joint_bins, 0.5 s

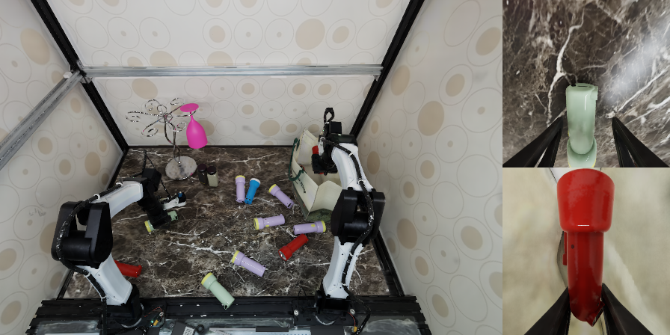R joints -5 116 110 -64 2 -5, 465 -352 160, 34 -6 -94, -3 -100 5, 39. L joints -5 103 65 -49 5 56, 319 273 33, 4 -8 -100, -86 -52 1, 68. Camera -120 -59 878, 64 -2 -77, -1 -100 1

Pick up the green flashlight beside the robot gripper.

129 148 110 157 138 120 52 128 128 127 129 128 127 168
